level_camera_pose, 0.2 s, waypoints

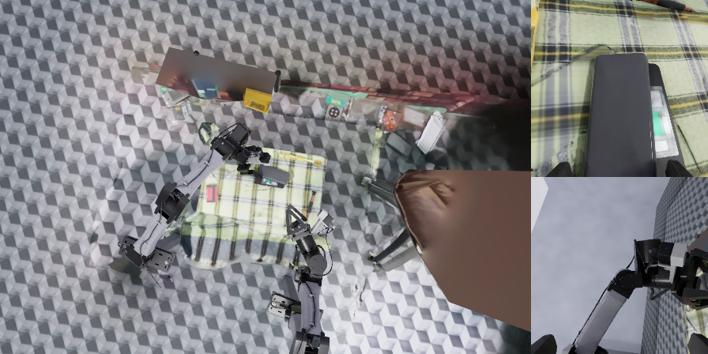R 82 1102 -50, -43 -3 90, 13 99 10, 92. L -16 1298 104, 69 61 -39, -29 -26 -92, 66. Camera 1331, 0 100 5, 100 0 0
R520775237457497590513599510092 L496824276569561461471474408066

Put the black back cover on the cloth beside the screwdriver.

R520775237457496590513599510092 L497825275568562461472473408066
